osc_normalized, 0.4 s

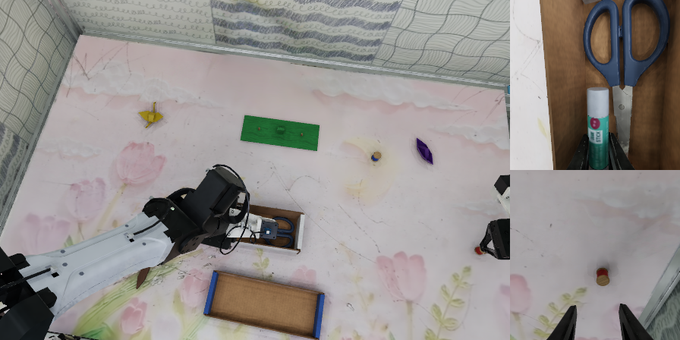R 327 -442 74, 0 1 -100, 18 -98 -1, 41. L 317 70 29, 31 -32 -89, -94 1 -34, 18. Camera 150 12 767, 35 4 -94, 15 -99 1

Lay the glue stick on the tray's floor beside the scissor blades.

[0.000, 0.000, 0.000, 0.000, 0.000, 0.000, 0.05, 0.000, 0.002, -0.002, 0.006, -0.004, -0.004, 0.68]
